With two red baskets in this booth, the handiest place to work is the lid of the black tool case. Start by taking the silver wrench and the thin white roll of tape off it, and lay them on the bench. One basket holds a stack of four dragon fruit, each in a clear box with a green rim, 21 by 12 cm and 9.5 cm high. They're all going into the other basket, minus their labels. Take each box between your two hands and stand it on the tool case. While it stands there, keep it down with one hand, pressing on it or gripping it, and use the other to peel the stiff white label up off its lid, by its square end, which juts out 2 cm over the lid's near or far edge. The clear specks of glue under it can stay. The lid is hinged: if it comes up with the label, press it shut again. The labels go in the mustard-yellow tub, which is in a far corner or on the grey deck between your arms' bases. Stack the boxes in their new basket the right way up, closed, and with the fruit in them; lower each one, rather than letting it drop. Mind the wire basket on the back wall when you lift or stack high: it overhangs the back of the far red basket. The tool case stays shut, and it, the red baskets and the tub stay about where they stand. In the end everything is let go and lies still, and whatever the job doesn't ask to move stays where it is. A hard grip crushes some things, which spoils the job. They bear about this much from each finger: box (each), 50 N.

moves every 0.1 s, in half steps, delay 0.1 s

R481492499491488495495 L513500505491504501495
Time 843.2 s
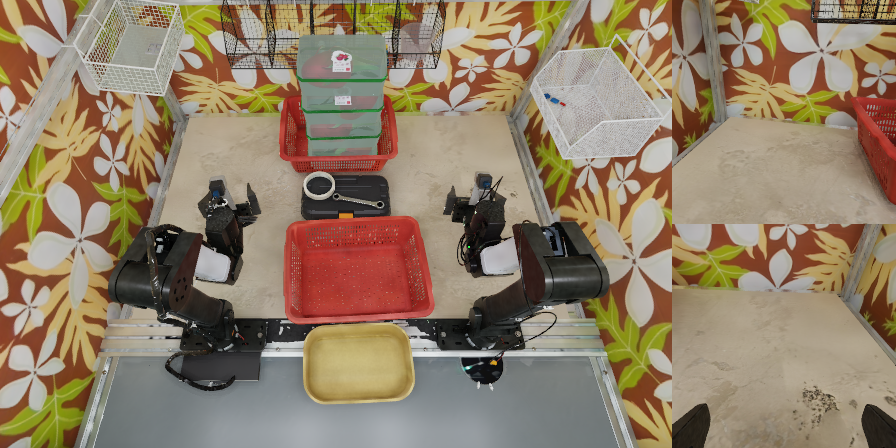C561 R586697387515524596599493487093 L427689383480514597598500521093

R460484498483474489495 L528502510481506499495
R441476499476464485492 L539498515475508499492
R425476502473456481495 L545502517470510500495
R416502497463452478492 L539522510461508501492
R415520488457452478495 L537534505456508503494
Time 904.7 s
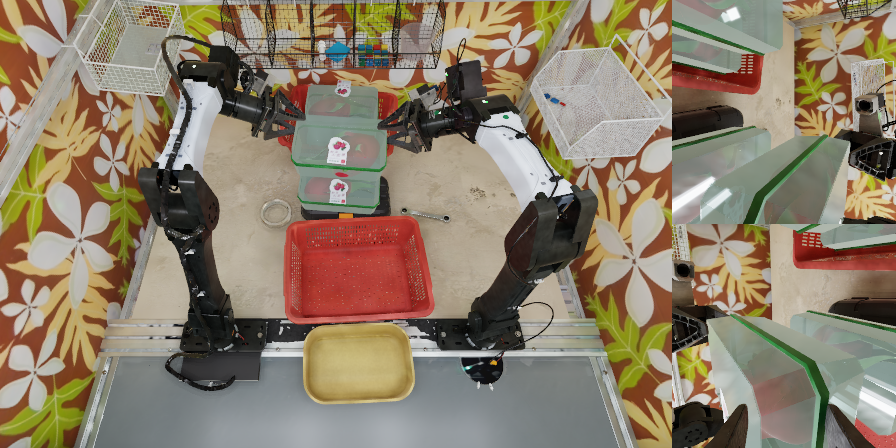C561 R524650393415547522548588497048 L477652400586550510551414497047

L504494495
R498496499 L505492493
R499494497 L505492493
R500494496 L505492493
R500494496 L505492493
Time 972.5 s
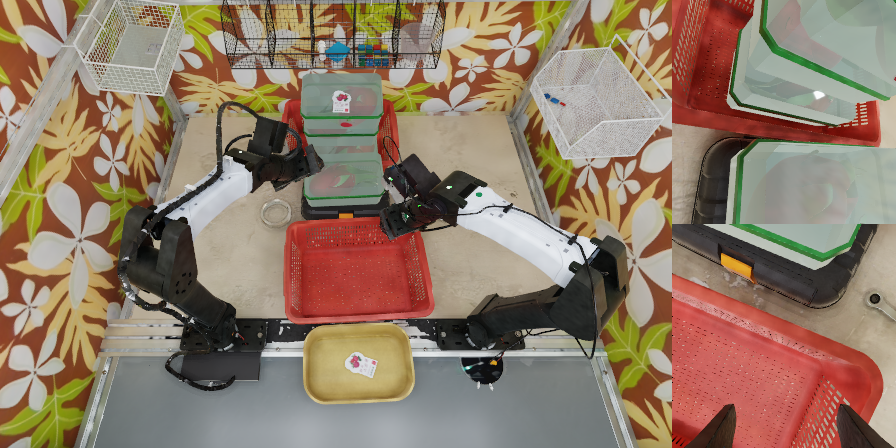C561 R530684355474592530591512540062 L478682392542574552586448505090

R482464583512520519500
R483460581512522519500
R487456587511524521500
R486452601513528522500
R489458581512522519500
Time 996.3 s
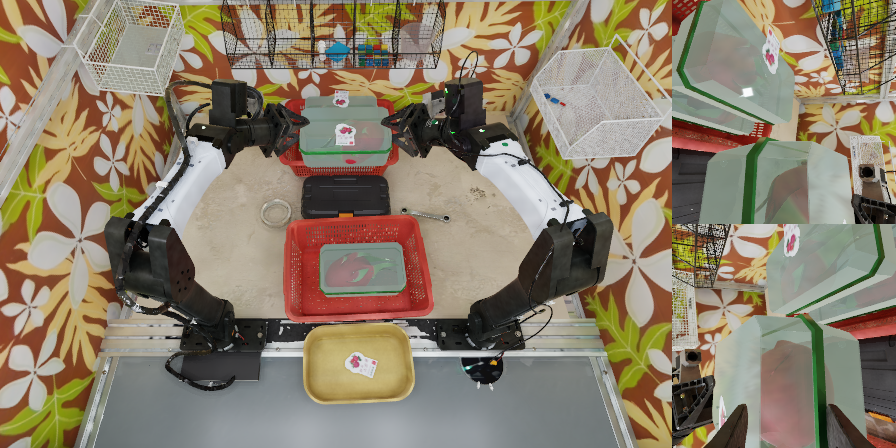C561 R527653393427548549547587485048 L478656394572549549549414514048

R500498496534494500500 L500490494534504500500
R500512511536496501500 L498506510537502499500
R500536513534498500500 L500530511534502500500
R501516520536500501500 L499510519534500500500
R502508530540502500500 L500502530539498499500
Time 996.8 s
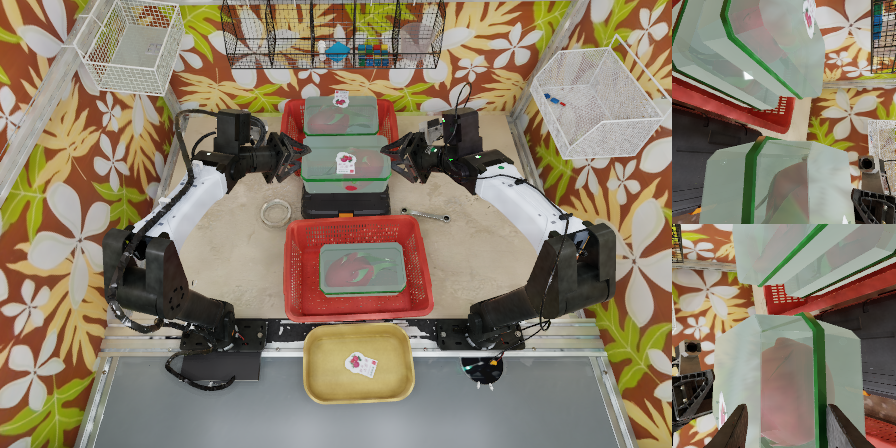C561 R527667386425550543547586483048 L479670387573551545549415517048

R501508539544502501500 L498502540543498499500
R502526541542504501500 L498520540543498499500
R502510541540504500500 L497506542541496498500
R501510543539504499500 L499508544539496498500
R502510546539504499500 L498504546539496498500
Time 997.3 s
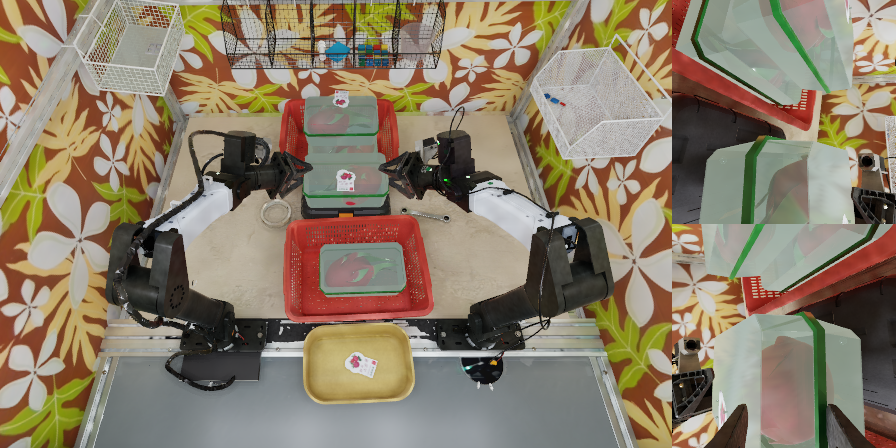C561 R527678385424548544547587486048 L479680386574550546549414514048

R503514544538504501500 L497510544537496499500
R501504543536506501500 L497498542535496498500
R502494541536506501500 L497490542535496498500
R502488541536506501500 L498482540537496499500
R502494539533506502500 L497488537532496499500
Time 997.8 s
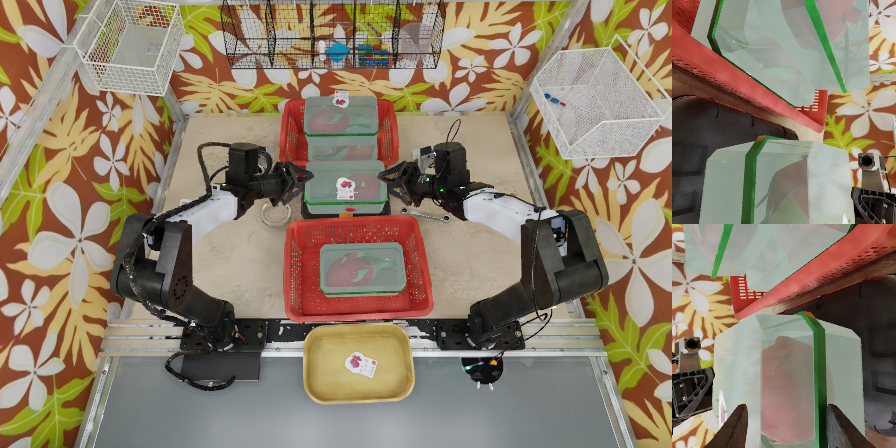C561 R527685385424546546547588489048 L479687387574548547549414510048

R503494537530506500500 L496488535528494500500
R503496533525506501500 L496492533524494498500
R503502531522506499500 L496498528522494499500
R504506529520506499500 L497502526520494499500
R503512527517506500500 L495508524515494499500
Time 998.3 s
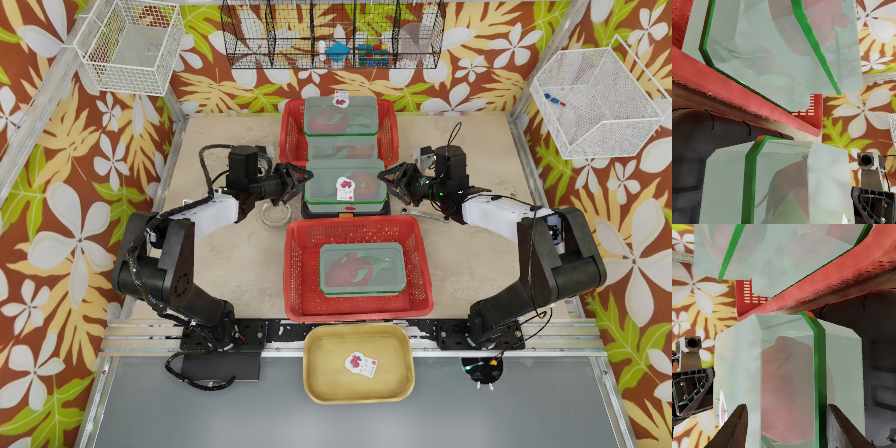C561 R527685386424543548547588495048 L479688388574545550549413505048

R504516523515506499500 L496512522513494499500
R504514523513506500500 L497510520511494500500
R505512521509506499500 L496510518509494499500
R504512518507506498500 L496508518506494500500
R504512518507506498500 L496508516506494500500
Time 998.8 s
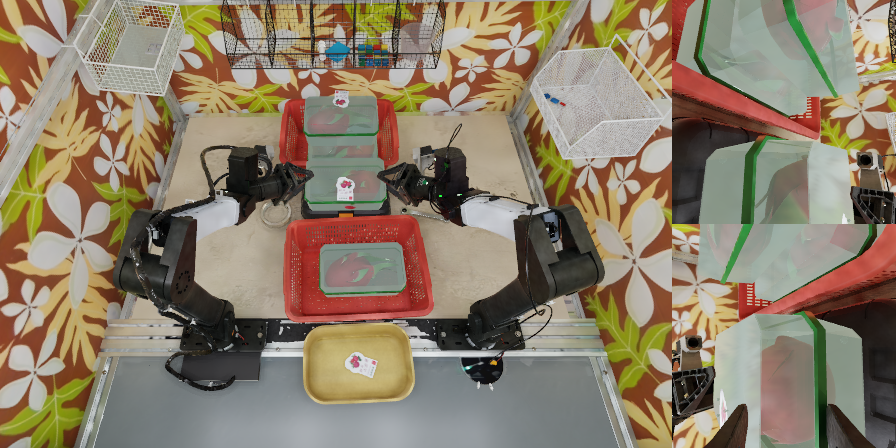C561 R527686387423541549546589498048 L479688389574543551549413501048

R504512518507506498500 L496508516506494500500
R504512518507506498500 L496508516506494500500
R504512518507506498500 L496508516504494500500
R504512518507506498500 L496508516504494500500
R504512518507506498500 L496508516506494500500
R504512518507506498500 L496508516506494500500
R504512518507506498500 L496508516504494500500
R504512518507506498500 L496508516506494500500
R504512518507506498500 L496508516504494500500
R504508518507506498514 L496508516506494500500
R504504518507506498506 L496508516506494500500
R508498518507506498520 L496508516504494500500
R513490522507508498514 L494508515504494500500
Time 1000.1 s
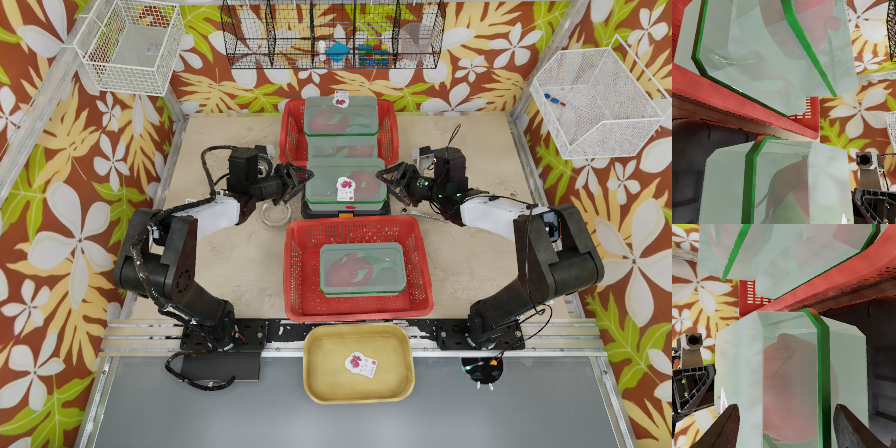C561 R526686386423541548546589498062 L479688389575542551549413500048

R520480522507508498517 L493508514504492501500
R531472526510512497508 L491508514504492501500
R545458529510512497500 L491508514502492501500
R558446532514514497500 L489508513501492503500
R557436536515514482496 L485508512499490504500
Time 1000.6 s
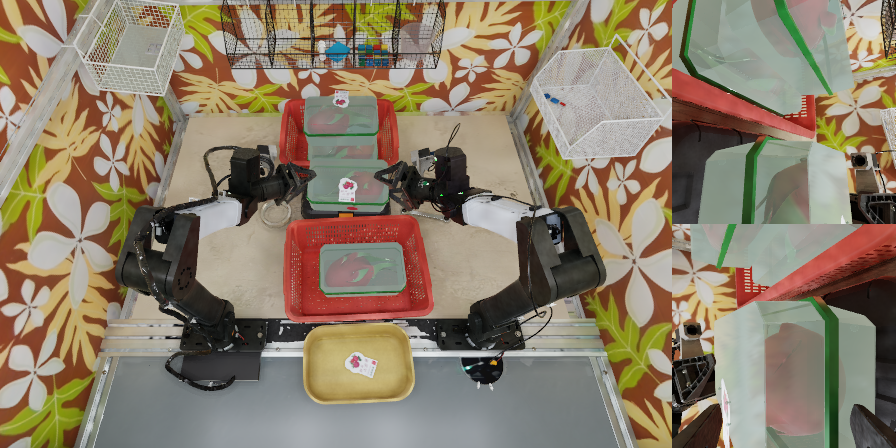C561 R527685383420543542545589495079 L481688389577539551547412498047

R554430539518514464500 L481508512499488504500
R555436542515514448495 L479508511499488504500
R555436542518514440500 L478508513502490507500
R558434541520512435495 L480508514502490507500
R565464531512516428500 L483506511502492507500
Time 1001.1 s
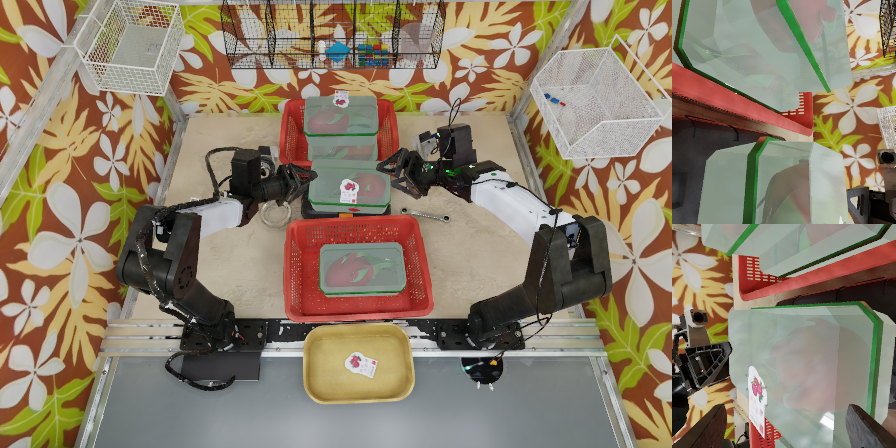C561 R526671383426556537560580500072 L482688389577539550546411498047

R575488528505518423495 L483506511502492507500
R579502527501520422500 L483506511502492507500
R581510530498520418500 L484506509500492506500
R581508530499518416500 L486506510500492506500
R573504527501516417495 L486506508500492504500
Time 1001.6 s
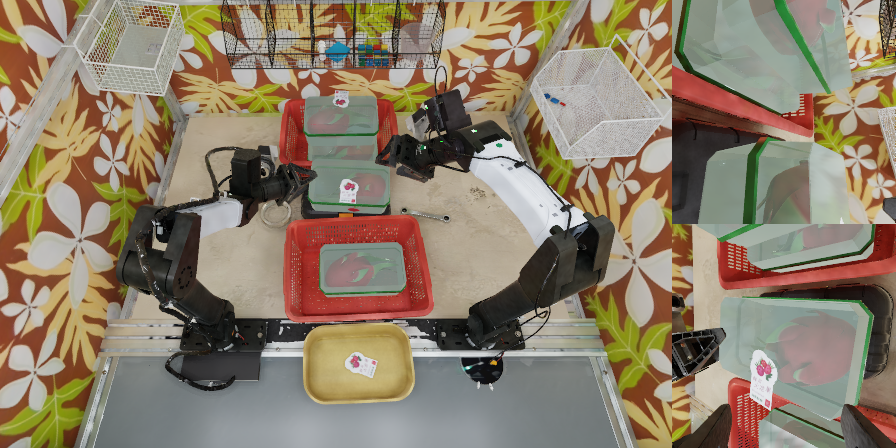C561 R527663380446578532583556503067 L481688389576539551547412498047

R568502523503516418495 L489506507499494504500
R544520514506518426495 L492506504
R522532510507518434500 L496508500
R512540515508520443500 L499508497
R503536527514524452500 L499506497
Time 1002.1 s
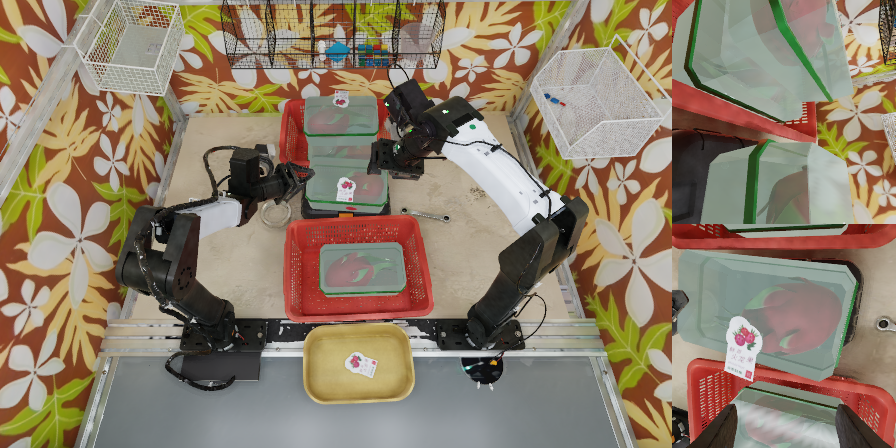C561 R520665372470593522595529508061 L480688390574540554548413497047

R495532537520526458500 L499506497
R486530538522526463500 L501506498
R499520549524526470500 L501506496
R498518552526524471500 L501506496
R498516552526524471500 L501506496
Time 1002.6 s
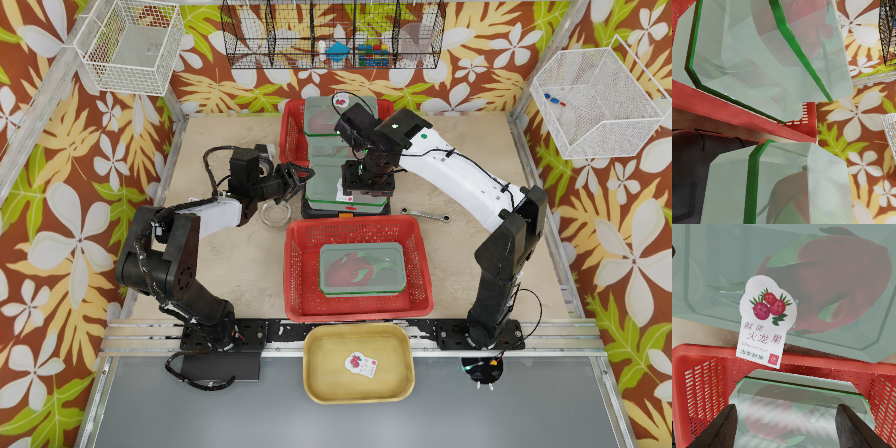C561 R509671365483597519598516508061 L480688391574540554548413497047

R489516552527522474500 L501506498
R492518550524520475500 L501506498
R508516558526522476500 L501504498
R518514566527522478500 L501504498
R524516568528522481500 L501504498
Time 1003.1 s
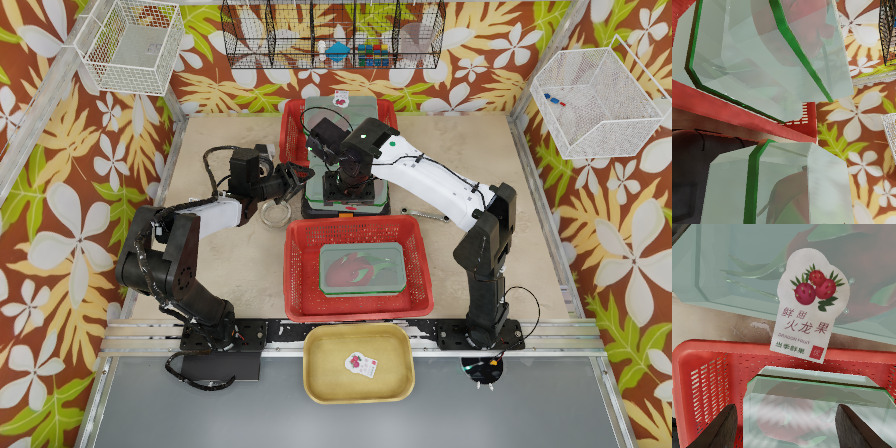C561 R500675361489598518599510508061 L480688391574540554548413497047

R526516569528520483500 L501504498
R523518570528518483500 L501504498
R523522570528518483500 L501504496
R520524572528516483500 L501504498
R520526572528516483500 L501504498
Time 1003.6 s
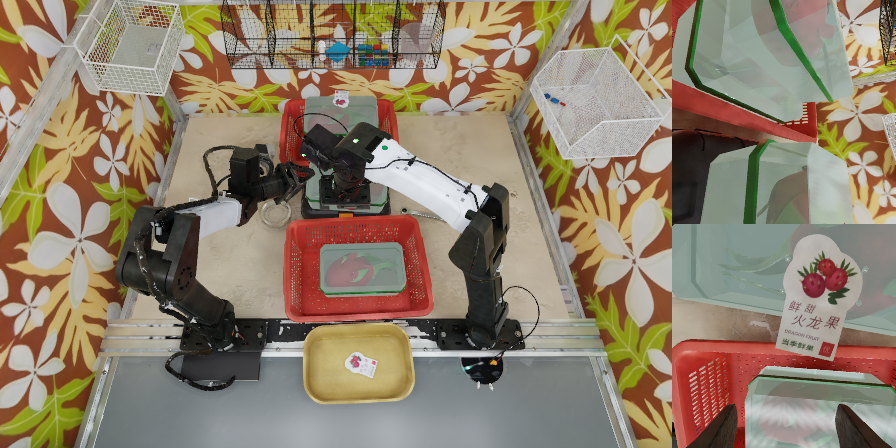C561 R499676360491598518599508506061 L480688391574540554549413498047

R522524574528516483500 L501504498
R525520576530516483500 L501504498
R527516576529516485500 L501504498
R529512577529516485500 L501504498
R527508576529516485500 L501504498
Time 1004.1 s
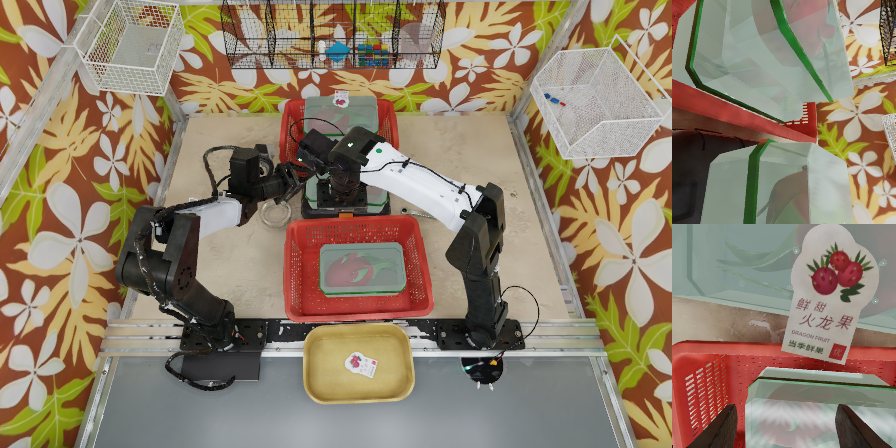C561 R498678359492598518600507507061 L480688391574540554548412498047

R528508574529516485500 L501504498
R527506570526514486500 L501504498
R527500559524512488500 L501504498
R526496546521510489500 L501504498
R521494529517506489500 L501504498
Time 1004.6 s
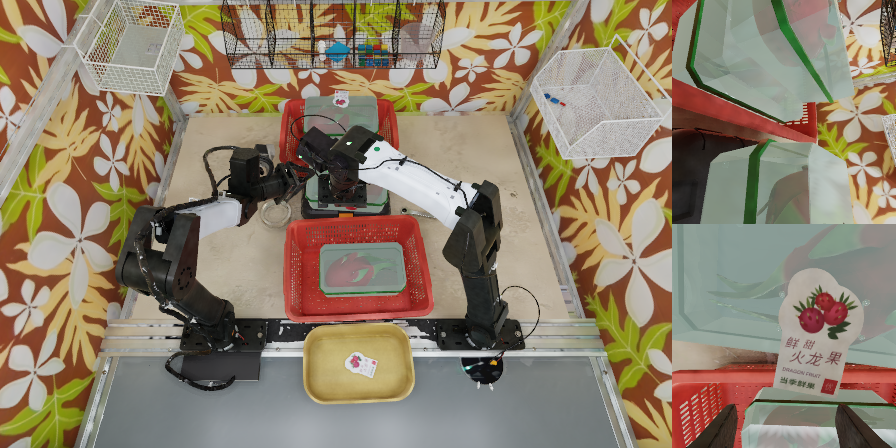C561 R500680367496597525600504501061 L480688391574540554548412498047

R515496516512504490500 L501504498
R512498509507502492500 L501504498
R509500505504500495500 L501504498498502499505
R504500500 L501504498
L501504498
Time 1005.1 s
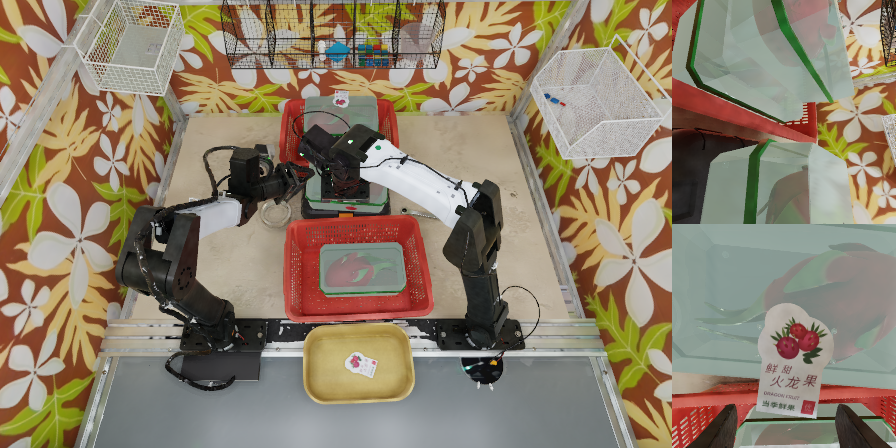C561 R502680369500595531600500500061 L480688391574540554548412498047

L501504498
L501504498
L501504498
L501504498
L501504498
L501504498
L501504498
L501504498
R500512496500510500500 L501504498
R500526496500518500500 L501504498
R499532497500518500500 L501504498
R494530504501514503500 L501504498
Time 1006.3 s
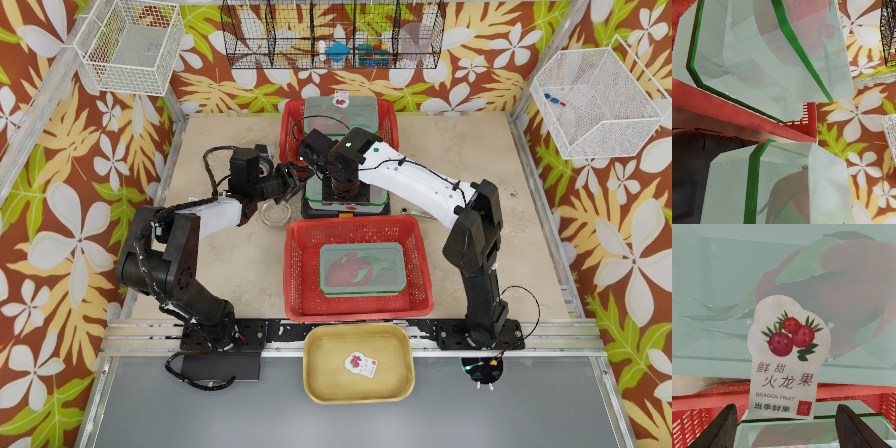C561 R503683368503596529600498496061 L480688391574540554548412498046

R492518510505510504495 L501504498
R491508512505506504495 L501504498
R491502512505506504490 L501504498
R494498511505504504490 L501504498
R494498511505504504490 L501504498
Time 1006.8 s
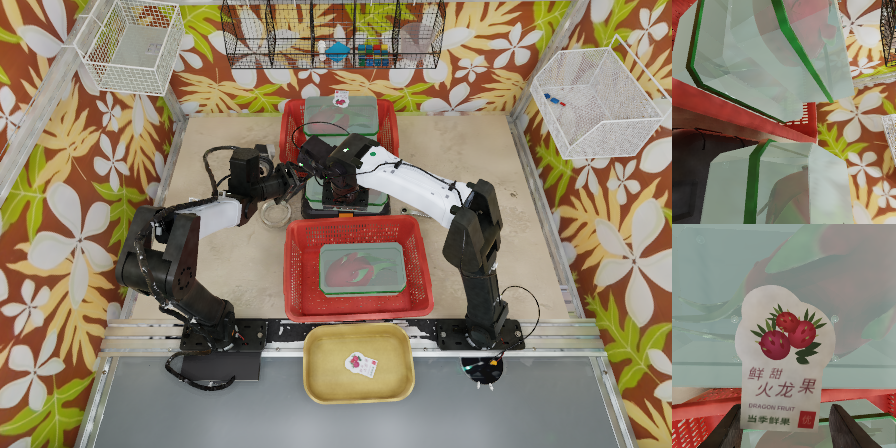C561 R503685368503596528600499493048 L480688391574540554548412498046

R495498509506504502490 L501504498
R497500508504504501490 L501504498
R500500506502502501490 L501504498
R500500504502502501491 L501504498
R500500504502502501495 L501504498
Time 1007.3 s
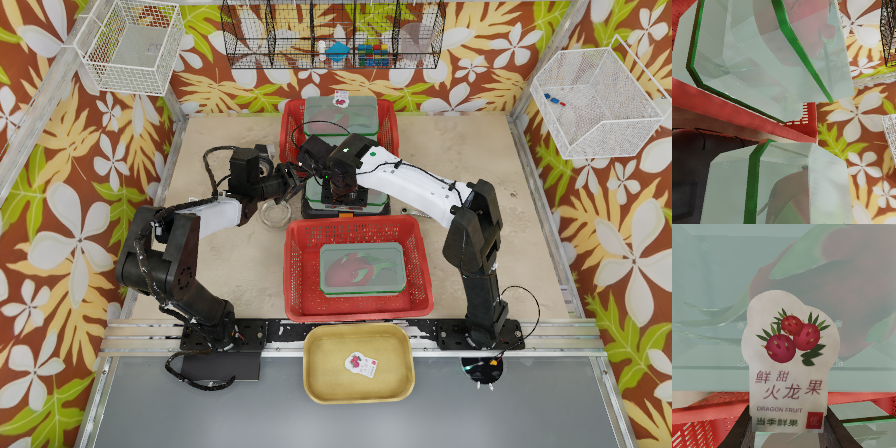C561 R502685368502596530600500492038 L480688391574540554548412498046

R499500504502502501495 L501504498
R500498504503502499495 L501504498
R500496504503500499505 L501504498
R498484506502500501500 L501504498
R498470506504500501500 L501504498
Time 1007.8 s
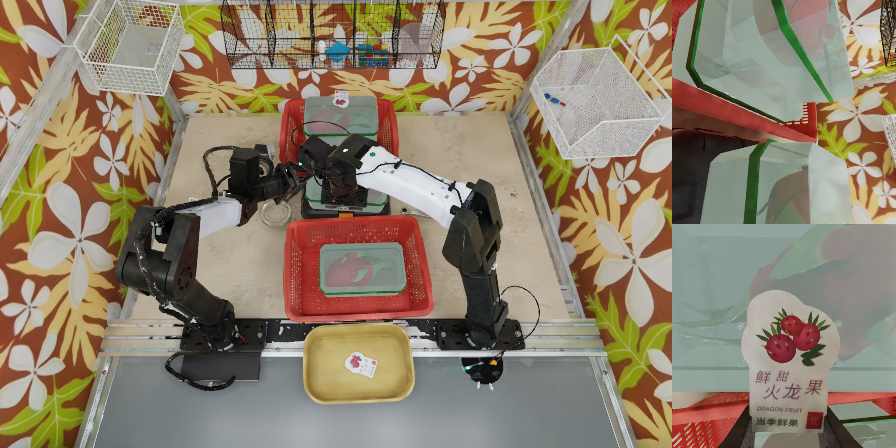C561 R502685368502595530600500492038 L480688391574540554548412498046

R497456508 L501504498
R497444508507500505500 L501504498
R500426504505500504500 L501504496
R504410500503498503500 L502504494
R505416498 L504504495
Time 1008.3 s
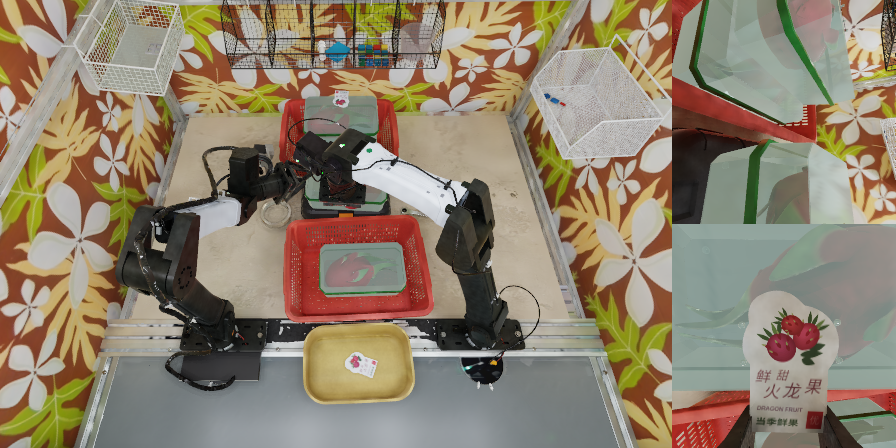C561 R501681369504596528600498491038 L479688391574540554547412501046

R510436497 L504504495503504503500
R519480488496498494500 L504504495
R519494484492498493500 L504504495
R513492488495498496500 L504504495
R508492490 L503504497
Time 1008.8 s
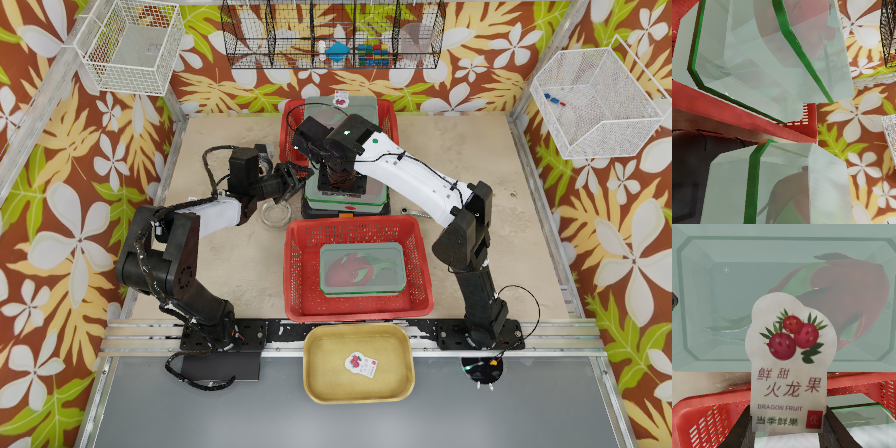C561 R501673370502595532600501491038 L479688391574540554548412498046

R505494491 L503504497
R502492494 L501504496
R501494496 L501504496
R499496497 L501504496
L501504496
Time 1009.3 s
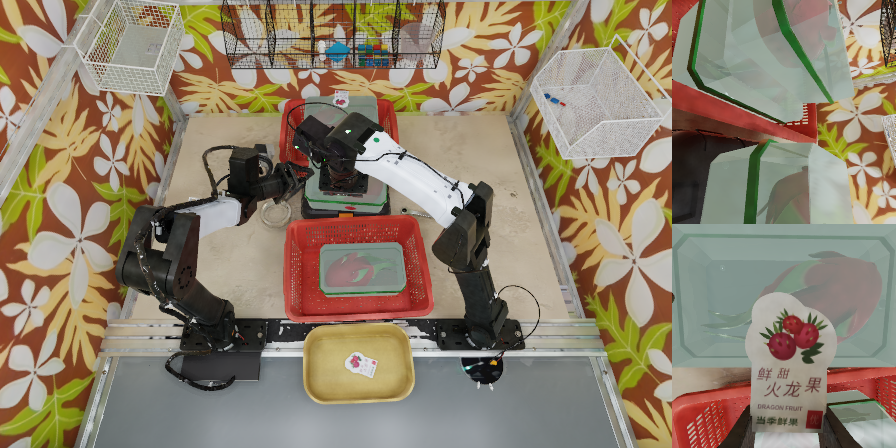C561 R502673369503595531600500491038 L479688391574540554548412498046

L503504497
L503504497
R503504469497486501500 L501492496498500499509
R508510439496476499500 L503482497
R506504443497476501500 L503482497
R496490437502472507500 L501476496500500500522
R494490436505468510500 L501472496500500500522
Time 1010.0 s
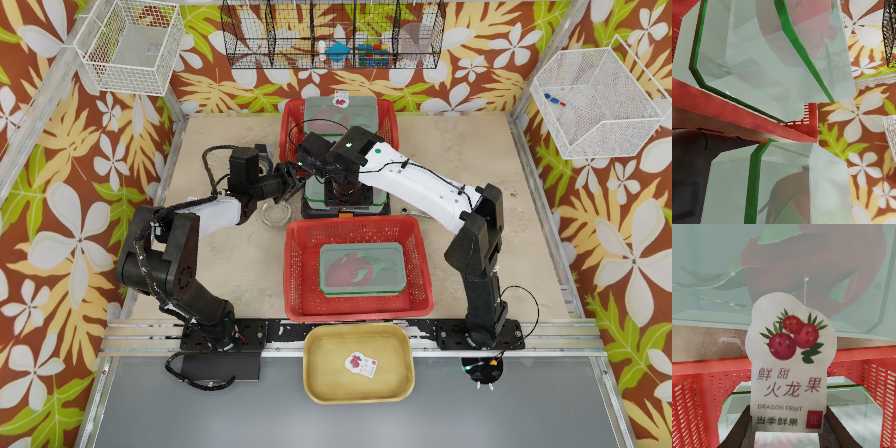C561 R504676360504596527600496502038 L479689391573542553549413502056

R500502430502466507500 L505462498505504498512
R499504423502464507500 L508444501512506496516
R494502423502462507500 L508438501515506495516
R496504430500464506500 L512430502517508494509
R497504428500462506500 L513418505522510493500
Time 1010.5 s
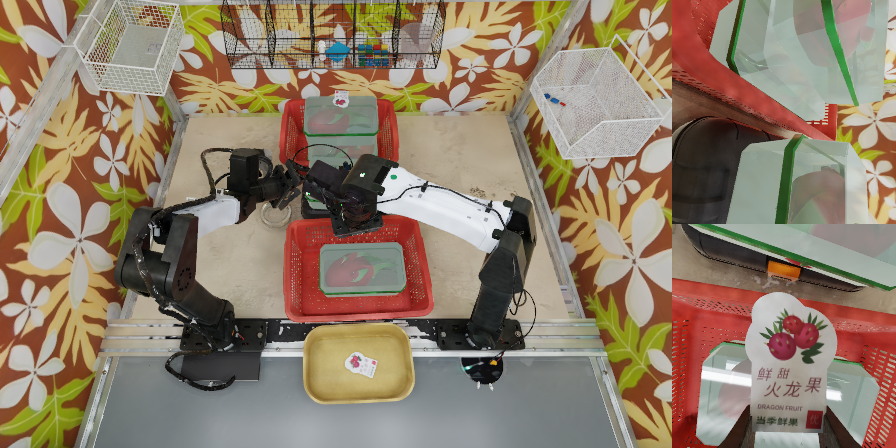C561 R507678343499597526597495525038 L477692389570549552552415511084

R500506425500462506500 L512414509522510491500
R500506430498466506500 L512410509525510490500
R498506425498464506500 L508410512529510490500
R499508423498462506500 L503410514531510490500
R501510428499466504500 L503410516531510490500
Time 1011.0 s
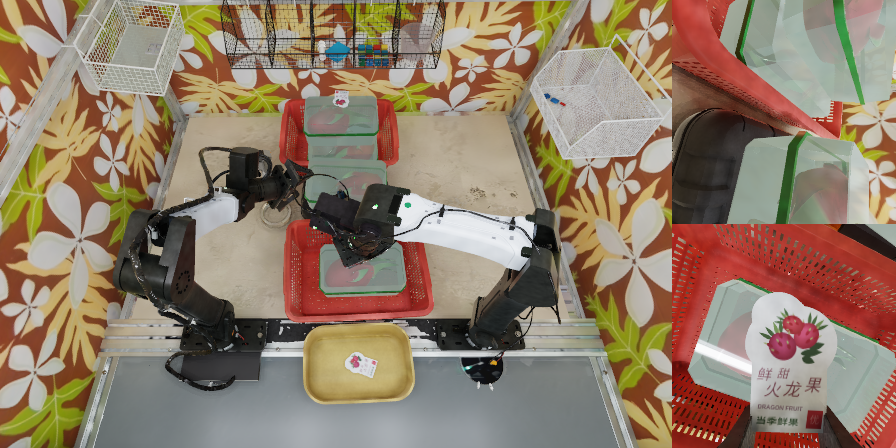C561 R509680328493597522588495547038 L476692388570552550552416514084

R503510424499464504500 L499416519533510491495
R503508422498464506500 L497422520533510491495
R503510429497466503500 L497426520535510492490
R502506437496470505500 L497430520531518492492
R499506444496474505500 L497436518527528491495
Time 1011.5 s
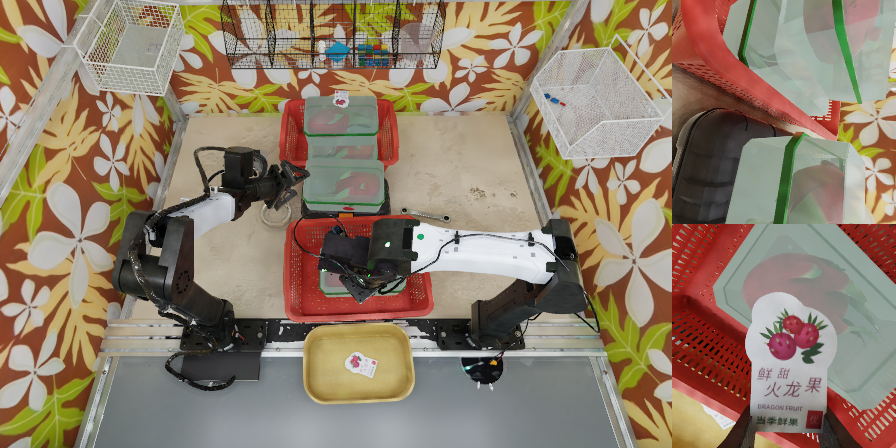C561 R511683313489598519575496566038 L474691388572550549551415512074

R503510441497474503500 L497442518520536492500
R503508439497472503500 L501446515518540492500
R505510429497468503500 L506448513522532493500
R508512420497466503500 L507448509524522492500
R507512424495468502500 L509450510526516493500
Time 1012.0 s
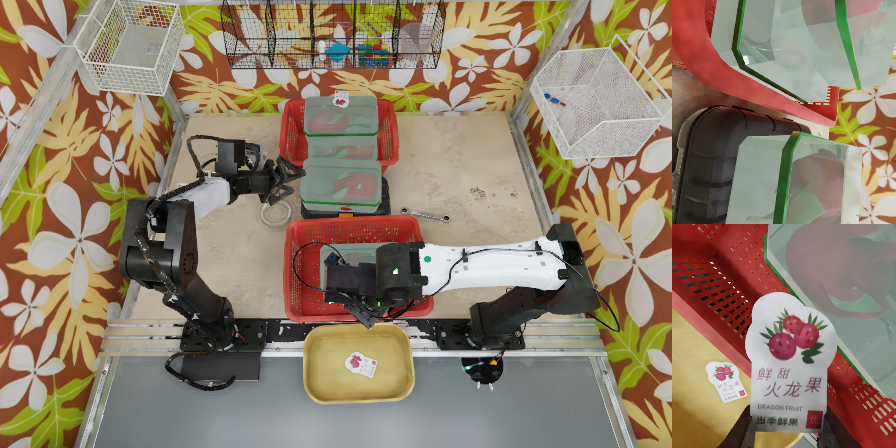C561 R513685300488598515560496580038 L472691389578550537551414509074

R508512422494468504500 L510450512526512493500
R506512419494466504500 L510452514525510495500
R508512422494468504500 L512452515525510495500
R505526423495470502500 L512454515525510495500
R505540429495472502500 L512454515525510495500
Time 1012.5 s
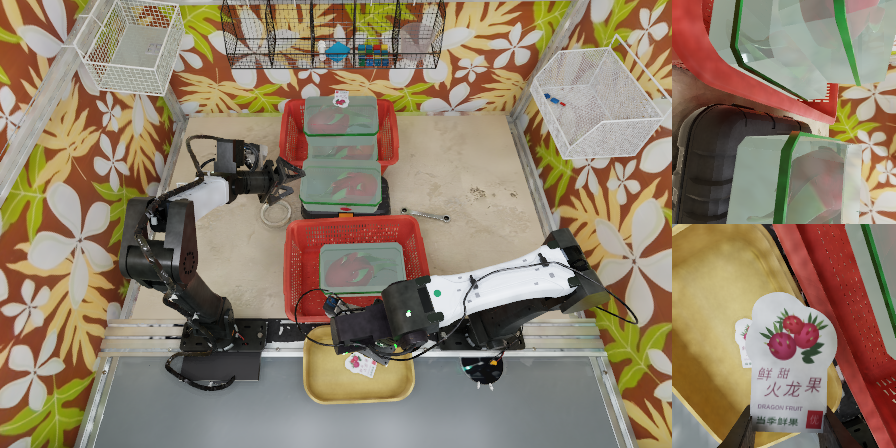C561 R516688284486599509541497591038 L472691388579550536551414508074

R506548432495474502500 L512456515525510495500
R499564451495482502500 L512456515525510495500
R492578469494490504500 L512458515525510495500
R489580483496496505500 L512460515525510495500
R487578484496496505500 L512460515525510495500
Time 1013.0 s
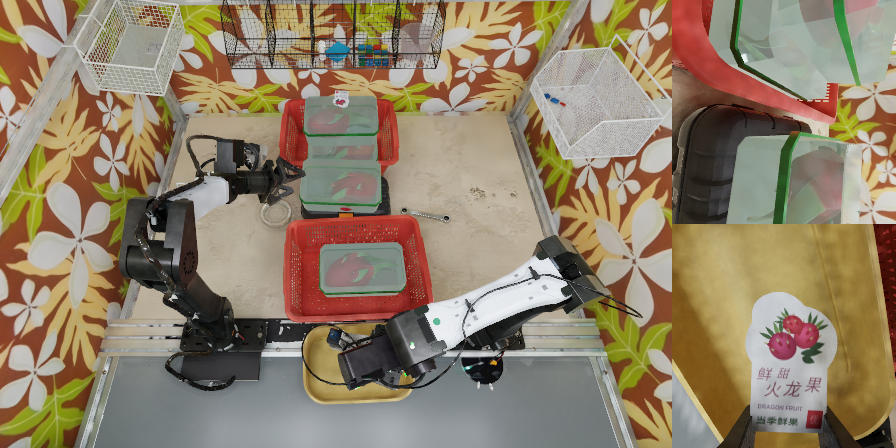C561 R519700277487599507530497595038 L472691389579550536551414508074

R482564485495496507500 L512460515525510495500
R482556485495498507500 L512462515525510495500
R483548487497498508500 L512462513525510495500
R487536489498498506500 L510464512524508494500
R489530490 L510464512521508495500
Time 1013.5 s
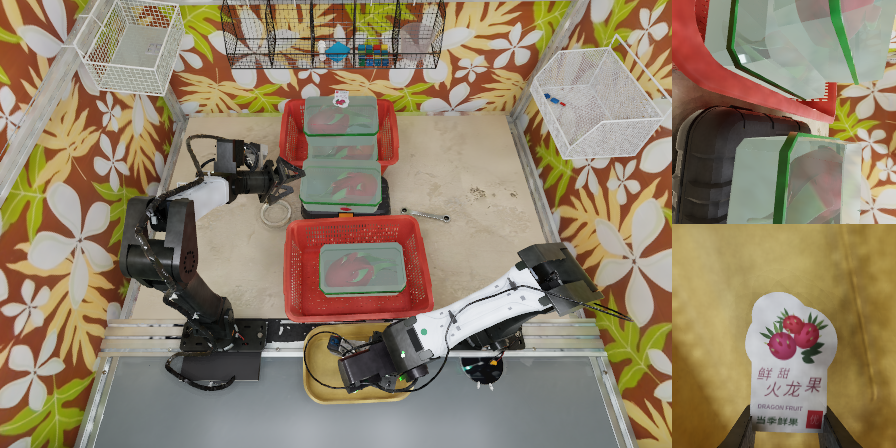C561 R518710276485599506529499596038 L472691389579549536551414505073

R490528492 L510466512517506494500
R494530493 L508468512515506493500
R498530495 L507470511513504494500
R500530496 L505476508510502495500
R500526496 L504482506508502496500
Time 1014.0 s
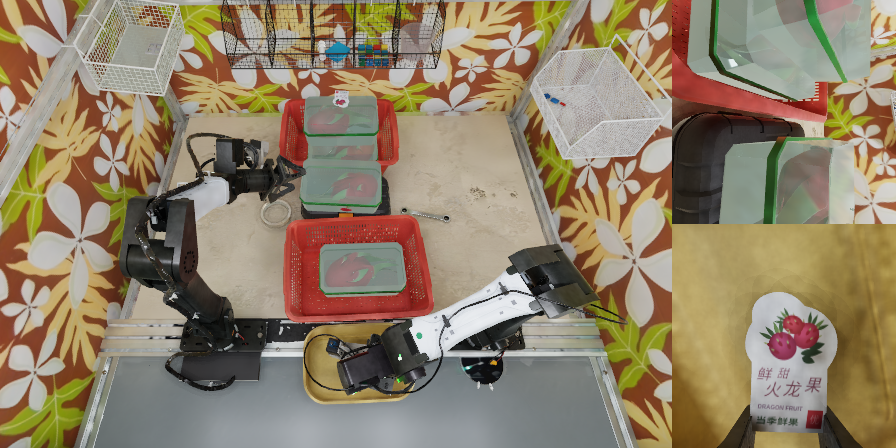C561 R517714276484599505529499596038 L473689390581545537549413499073

R500522496500498500514 L502486505
R498516495 L500490504
R500512496500498500512 L501492503
R501510496 L499494502
R501508496 L499494502
